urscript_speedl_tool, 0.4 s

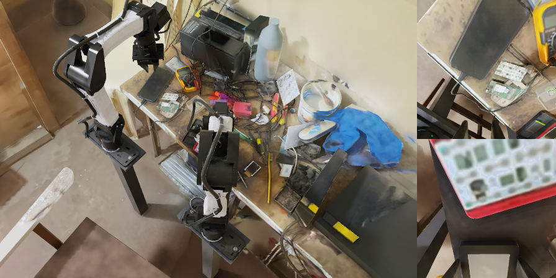R 43 1196 594, 2 100 -1, 71 0 70, 47. L -188 1059 879, 0 100 0, 100 0 7, 18. Camera 1211, 1 87 50, 100 -1 0

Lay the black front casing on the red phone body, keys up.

speedl(in_tool([0.014, -0.005, 0.000, 0.00, 0.00, 0.06]), a=5) # right
rq_move(135) # right
speedl(in_tool([0.000, 0.000, 0.000, 0.00, 0.00, 0.00]), a=5) # left
rq_move(207) # left
